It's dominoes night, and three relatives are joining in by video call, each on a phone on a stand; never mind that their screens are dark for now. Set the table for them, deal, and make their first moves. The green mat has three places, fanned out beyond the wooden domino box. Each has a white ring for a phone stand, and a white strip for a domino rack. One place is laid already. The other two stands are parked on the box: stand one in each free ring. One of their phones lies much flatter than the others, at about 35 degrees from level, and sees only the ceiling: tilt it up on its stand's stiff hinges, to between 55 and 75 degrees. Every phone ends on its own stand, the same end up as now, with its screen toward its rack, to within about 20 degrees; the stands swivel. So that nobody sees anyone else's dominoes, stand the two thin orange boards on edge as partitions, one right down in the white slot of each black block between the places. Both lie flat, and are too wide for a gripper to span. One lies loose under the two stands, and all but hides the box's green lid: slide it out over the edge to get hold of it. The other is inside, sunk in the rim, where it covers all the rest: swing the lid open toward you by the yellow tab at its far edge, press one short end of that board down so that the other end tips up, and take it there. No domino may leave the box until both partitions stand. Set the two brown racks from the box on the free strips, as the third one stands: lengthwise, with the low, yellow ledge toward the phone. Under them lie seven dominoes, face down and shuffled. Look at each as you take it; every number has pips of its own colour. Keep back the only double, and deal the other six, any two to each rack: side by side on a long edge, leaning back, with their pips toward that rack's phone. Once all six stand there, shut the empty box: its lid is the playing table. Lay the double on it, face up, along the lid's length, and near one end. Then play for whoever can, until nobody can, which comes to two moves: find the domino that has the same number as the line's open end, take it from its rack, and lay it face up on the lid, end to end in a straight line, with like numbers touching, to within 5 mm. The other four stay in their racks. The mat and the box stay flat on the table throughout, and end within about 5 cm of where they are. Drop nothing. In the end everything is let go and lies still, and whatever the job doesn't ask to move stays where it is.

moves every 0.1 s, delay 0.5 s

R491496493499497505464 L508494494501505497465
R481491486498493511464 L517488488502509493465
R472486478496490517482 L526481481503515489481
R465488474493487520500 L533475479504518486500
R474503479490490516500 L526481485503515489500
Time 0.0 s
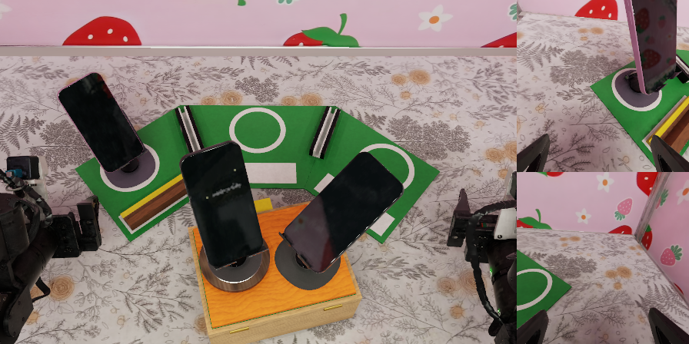C558 R582661343515525596598486488096 L426671344502553585600494502096

R473512476485489516500 L526484483501515488500
R471513474483488517500 L528485480500517487500
R475507479487490514500 L523488482500514489500
R473499479489489516500 L525484482502515488500
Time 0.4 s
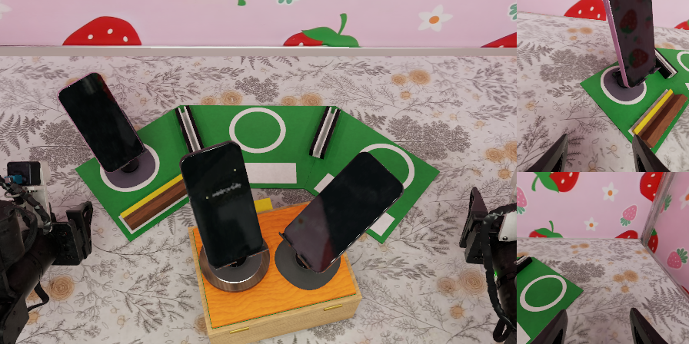C558 R575650338503521598600500496061 L432666339517549585598486489061

R471497478487488517500 L528484480501517487500
R466491474488487520500 L531481476502520485500
R464484473490486522500 L533477476503521484500
R464489473489486524500 L534477475503522483500
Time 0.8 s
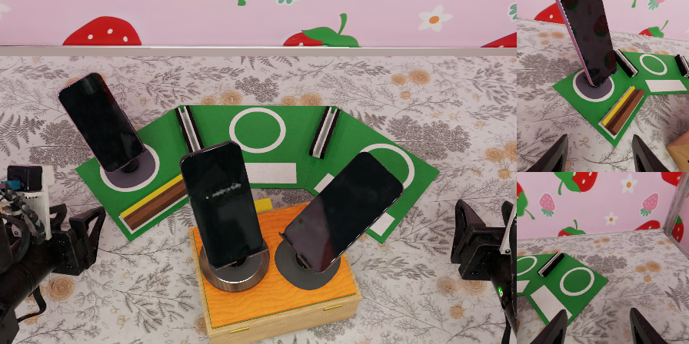C558 R569650331491528596599513505061 L438662335532546583594477477061

R465493472488486524500 L534478475503523483500
R464493472489486525500 L533476474504523483500
R464489473491487525500 L533472475505523483500
R464488475493487526500 L533468475507523483500
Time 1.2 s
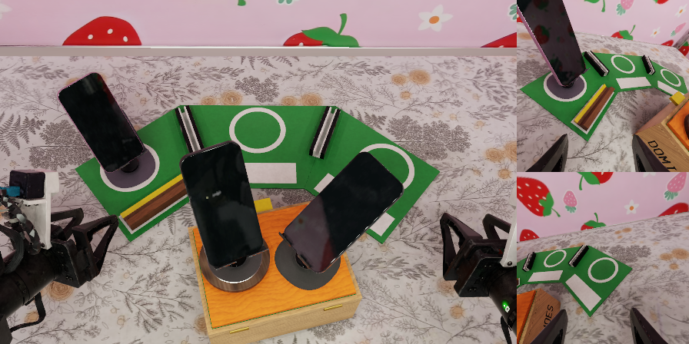C558 R560646325475532591594530516061 L446657330550539578586466462061

R465490476495488526500 L533466475508523483500
R476497483495492519500 L525473481507517487500
R479497486497494517500 L523476482506516489500
R481492490500495516500 L522479484505514490500
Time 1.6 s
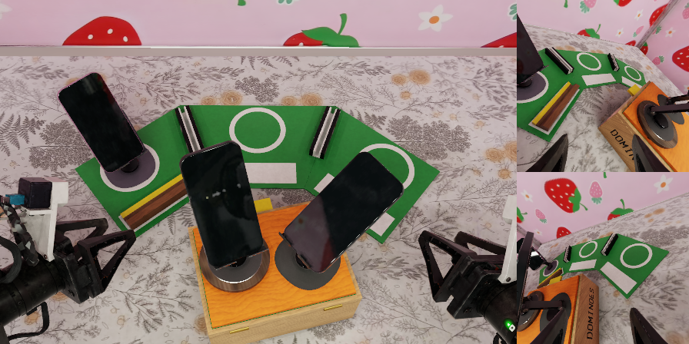C558 R550644317455530584582552525061 L454653323569530566571453447061

R480491490501495516500 L522480484505514490500
R486491494502497513500 L517483487505511492500
R489489497503498512500 L514484491505509493500
R491489500503499510500 L513485493505508494500
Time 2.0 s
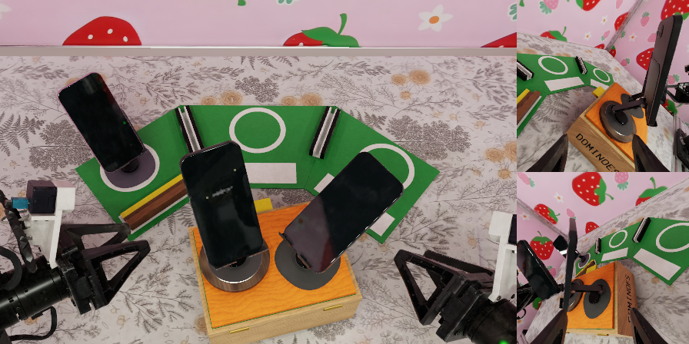C558 R541642311441524577566569529061 L461646318582517555554447435061

R492492501503499509500 L513487494504507495500
R492494502502499507500 L511489494504506496500
R493495502502500507500 L511489495504505496500
R492493501503500507500 L510490496504505496500
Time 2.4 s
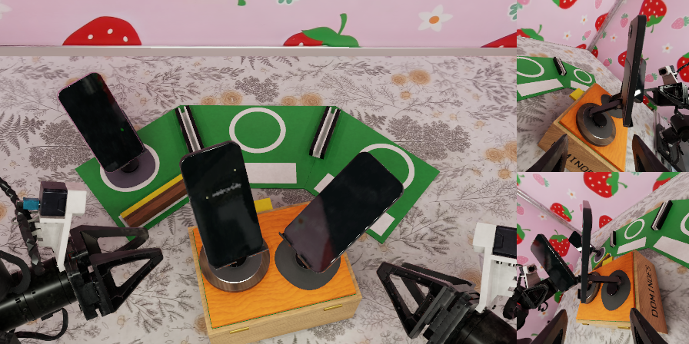C558 R535642307434517573555577532061 L466643315588509546543444429061

R494493501503500506500 L510490496504505497500
R497493502503501505500 L506491497504503497500
R500493503503501504500 L504491497504502498500
R500495502502501502500 L502493498504502499500
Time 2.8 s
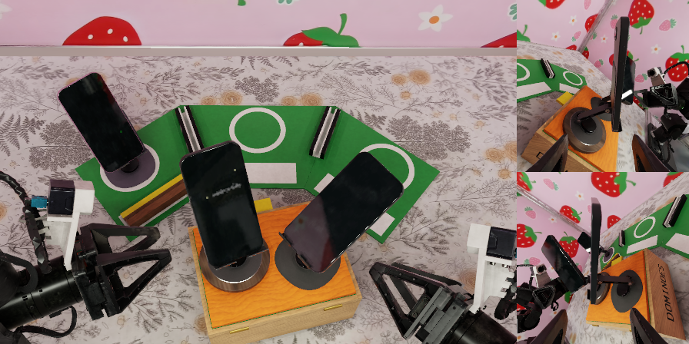C558 R532641307431513571549580534061 L470641314591505542537443426061

R501497501 L502494498503502499500
L502495498503502499500
L502495498503502499500
L502496498
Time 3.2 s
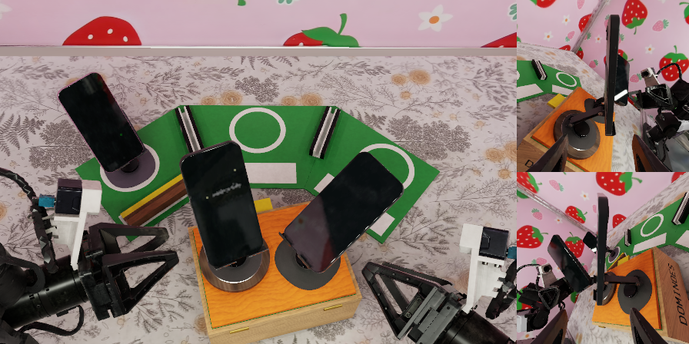C558 R530640307429509570545582535061 L472641314592502539533443425061

L501497498
hold
hold
hold
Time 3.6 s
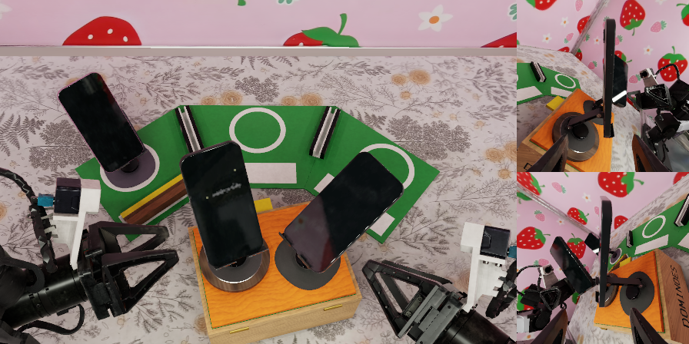C558 R530640307429508570545582536061 L472640313592501539533444424061

hold
hold
R495504506499500502500 L509500504498497500500
R490508513497499503500 L517499506498494499500
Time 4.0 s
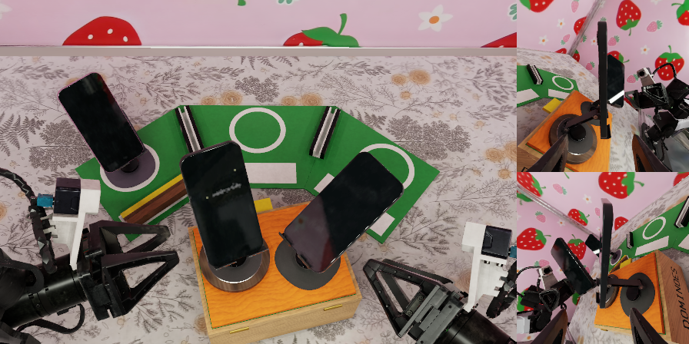C558 R531640307430507571545582536061 L472639313593500537531445423061

R485509518496499503500 L524498510498492499500
R483502519499498504500 L522498516498490499500
R486488513504498505500 L512497518499490499500
R486477514507499506500 L510494521500491499500
R484472514509499506500 L509493519501493499500
R484478515507499504500 L512493517502495499500
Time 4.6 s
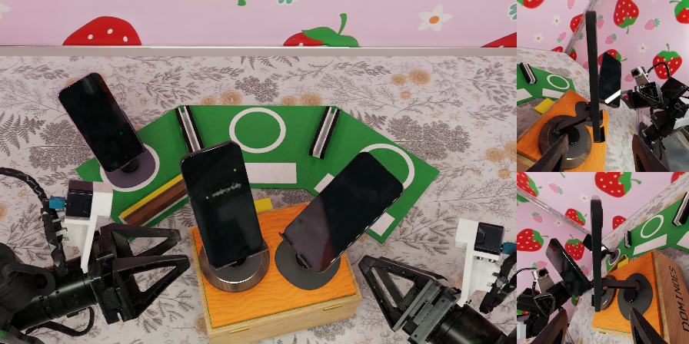C558 R529646311430513571546584530061 L478639311593500536530444423061

R488484512505500503500 L508494514502496499500
R490485511504500503500 L506494512502496499500
R491486510504500503500 L506492511502497499500
R490488511503500502500 L508492511502497499500
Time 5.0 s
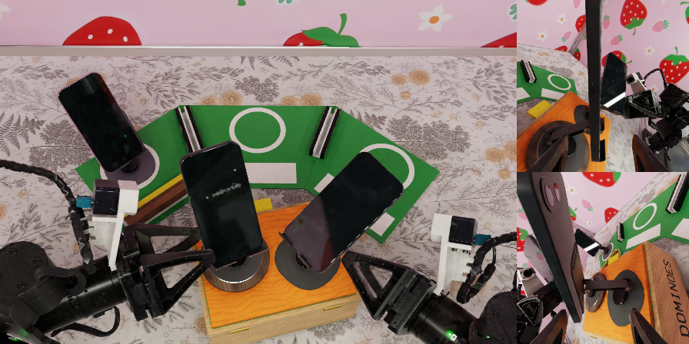C558 R525647314429513569544585529061 L484640315591502541534442426061

R490489510503500502500 L508492511502497499500
R489489510503500502500 L508494510502497499500
R491490509503500502500 L506494510502497499500
R493490508503500502500 L503494509502497499500
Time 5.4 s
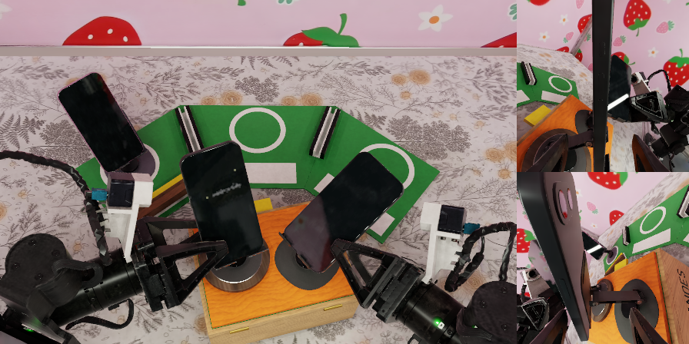C558 R523647317429511570543585530061 L486640317591502542535442427061

R495490506502500502500 L501493508502497499500
R495490505 L500493506502498499500
R495490504 L500493506502498499500
R495491504 L501493505502498499500
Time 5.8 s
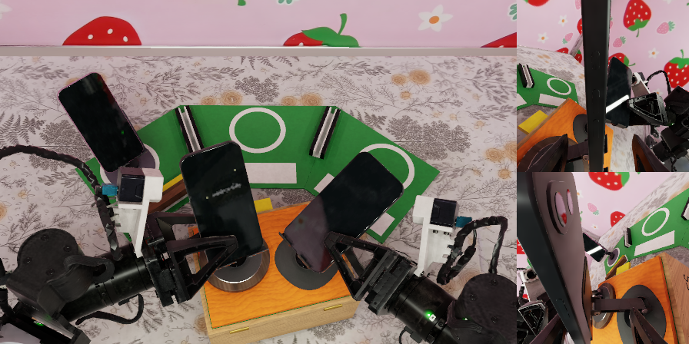C558 R521646318429511570543585531061 L489640318591502542535442427061

R496494503 L501493505502498499500
R498498502 L500494504
L500496503
L500498501
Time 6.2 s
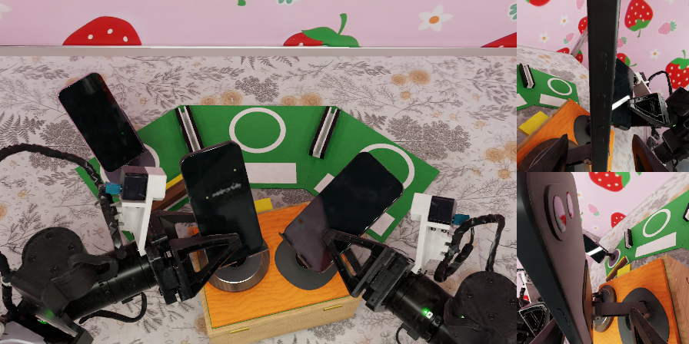C558 R520645319429509570542585532061 L489640318590502543536442427061

hold
hold
R500501500500499500460 L500499500501500500460
R500501500500499500460 L500499500501501500460
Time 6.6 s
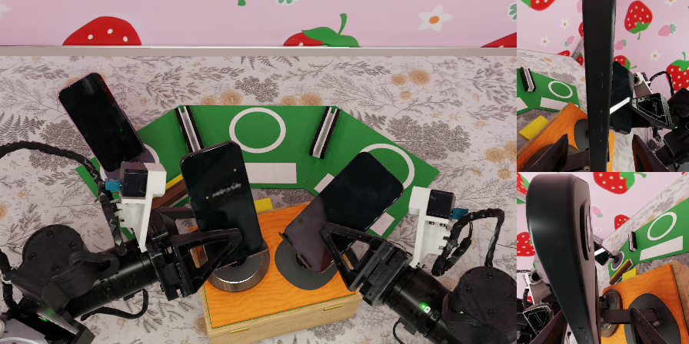C558 R519644320429508570542585532061 L489639320590501544536442427061

R500500499500499500460 L500499500500501500460
R500499499501500500479 L500500500500500500479
R501505499499500499492 L500500500500500500491
R502505499499500499493 L500500500501500500493
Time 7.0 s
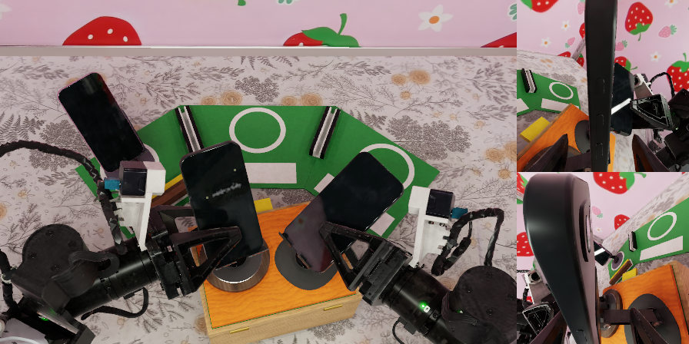C558 R519644320429508570542585532041 L489639320590501544537443427041

R501505499499500499493 L500500500501500500493
R501505498 L500500500500500500493
R501504498
R501504499
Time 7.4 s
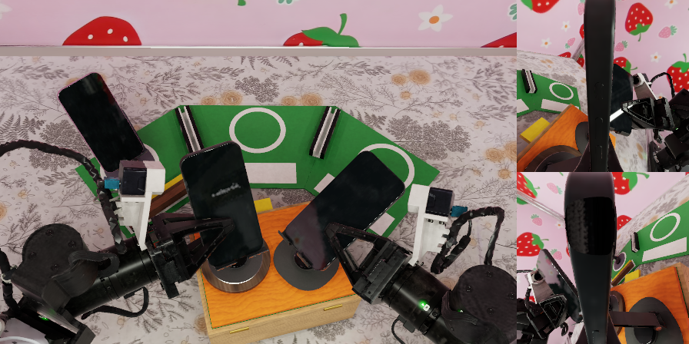C558 R519643320429507570541585533008 L489639320590501544537442427008

R501504498
R500504498
R501504499
R501504499
R501504499
R500503499
R500503500
R500503500
R500503500
R500503500
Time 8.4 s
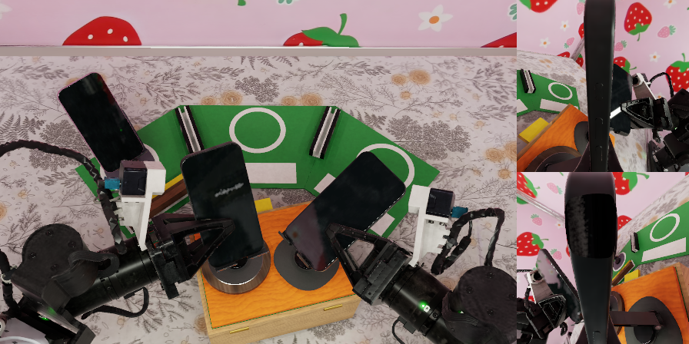C558 R519643320429506570541585534008 L489639320590500544536442427008

R500503500
R500503500
R500503500
R500503500
R500503500
R500492500
R500482500
R500470500
R498460501
R499453506503499502493 L500490500
R501446510507499504493 L500479500
R508446522511497506493 L500468499
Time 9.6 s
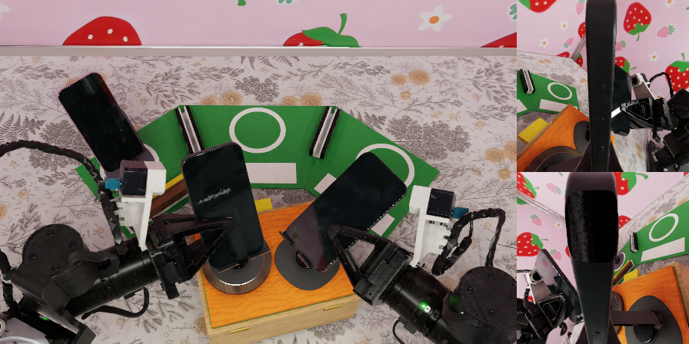C558 R520643319429510570543585531008 L489638320590500544536443426008

R515445532514496508493 L500458498
R510446528517496509493 L501460499505501498493
R508448529519493508493 L501464503505501498493
R508450530521492508493 L501470507504501498493
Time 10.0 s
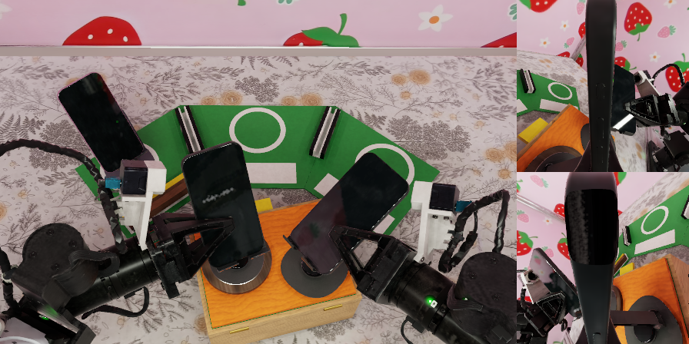C558 R521641319430520568547585523008 L489638320590502544537441428008

R511451534522492507493 L501470509505501498493
R515454538524493506493 L501469520506501497493
R516458538524492504493 L499470532507499497493
R515459536525492503493 L499474537507499498493
